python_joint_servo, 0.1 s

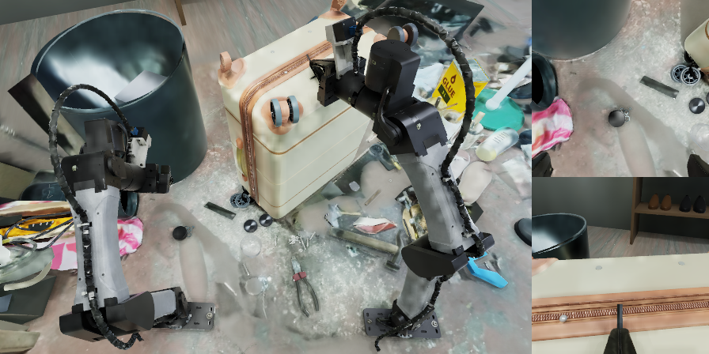R joints 31 109 144 -44 -5 0, 431 -33 528, 79 59 -16, 59 -81 -1, 3. L joints 13 77 97 -84 7 11, 272 352 310, 45 -2 -89, -1 -100 2, 93. Camera -87 45 932, 52 3 -86, 3 -100 -2
right.servo_j([0.542, 1.906, 2.518, -0.774, -0.092, -0.007])
right.gripper.move(0.003)
left.servo_j([0.228, 1.341, 1.694, -1.471, 0.122, 0.200])
left.gripper.move(0.093)

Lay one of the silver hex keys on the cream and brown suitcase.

right.servo_j([0.544, 1.901, 2.521, -0.751, -0.082, -0.007])
right.gripper.move(0.000)
